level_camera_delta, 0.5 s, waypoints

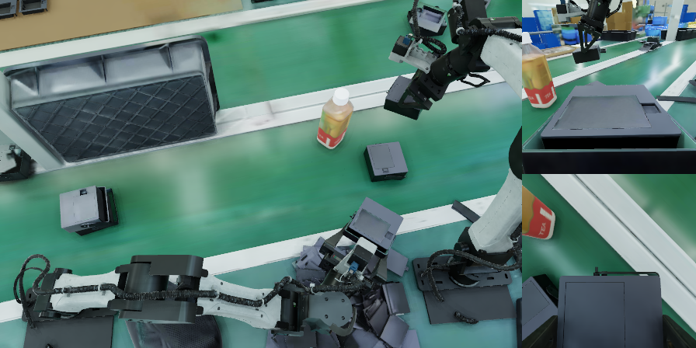R 329 755 569, -38 90 20, 53 4 85, 80. L 190 767 218, 56 4 83, 83 1 -56, 82. Camera 884, -2 90 43, 100 2 0

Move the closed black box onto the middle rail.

R502532575509500510487 L500500500500500500478
